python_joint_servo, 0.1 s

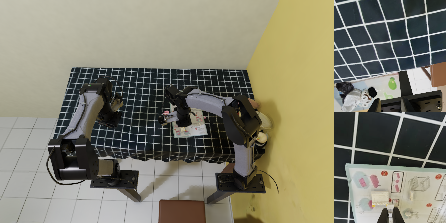R joints 44 113 83 -57 1 -59, 268 -19 45, 3 2 -100, 98 21 3, 7. L joints 3 74 63 -78 1 18, 201 292 137, -1 0 -100, -25 -97 0, 26. Camera -174 30 879, 52 2 -85, 3 -100 -1
right.servo_j([0.771, 1.974, 1.447, -1.002, 0.018, -1.021])
right.gripper.move(0.007)
left.servo_j([0.045, 1.299, 1.096, -1.362, 0.014, 0.307])
left.gripper.move(0.026)

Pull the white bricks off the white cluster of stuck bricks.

right.servo_j([0.672, 1.904, 1.498, -1.130, 0.019, -1.116])
right.gripper.move(0.004)
